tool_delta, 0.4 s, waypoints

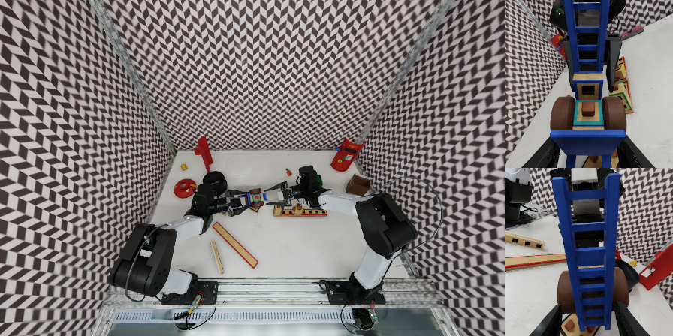R 60 646 363, -98 16 -10, -17 -49 86, 51. L -24 646 352, 94 18 30, 18 49 -85, 52. Camera 797, -1 78 63, 100 1 0

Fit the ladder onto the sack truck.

R501502500500500500502 L501503500499501500459
